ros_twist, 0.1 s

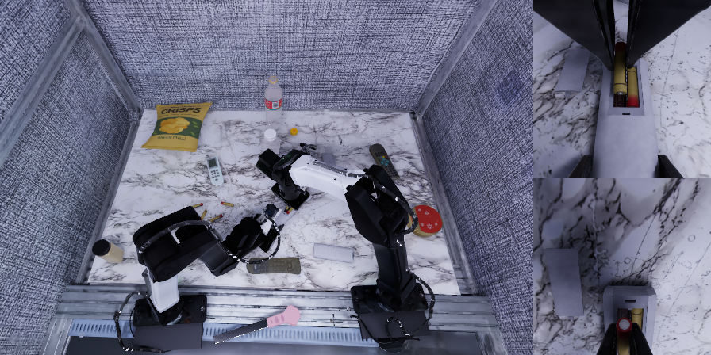R 304 -61 44, 10 -10 -99, -73 -68 0, 9. L 242 -1 13, 59 -63 -51, -73 -68 0, 44. Camera -100 20 882, 51 0 -86, -5 -100 -3

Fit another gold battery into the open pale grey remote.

right_twist: {linear: {x: -0.007, y: 0.014, z: -0.008}, angular: {x: 0.00, y: 0.00, z: 0.00}}
right_gripper: {position: 0.000}
left_twist: {linear: {x: 0.000, y: 0.000, z: 0.000}, angular: {x: 0.00, y: 0.00, z: 0.00}}
left_gripper: {position: 0.020}
